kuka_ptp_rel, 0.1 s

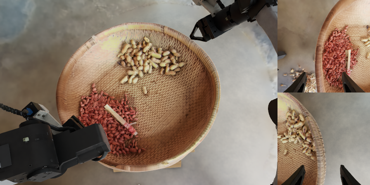R joints 15 134 142 -74 -21 -15, 496 -180 496, 28 45 -85, 61 -77 -21, 63. L joints -68 81 74 -80 -31 -112, 172 189 493, 50 15 -85, 64 -73 24, 62. Camera 26 2 1054, 42 2 -91, 1 -100 -2

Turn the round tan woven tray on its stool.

R: PTP_REL {A1 -0.04, A2 0.09, A3 0.21, A4 -0.02, A5 -0.06, A6 -0.10}
R: GRIP(61.8)
L: PTP_REL {A1 0.03, A2 -0.01, A3 -0.12, A4 0.19, A5 -0.06, A6 0.10}
L: GRIP(62.0)
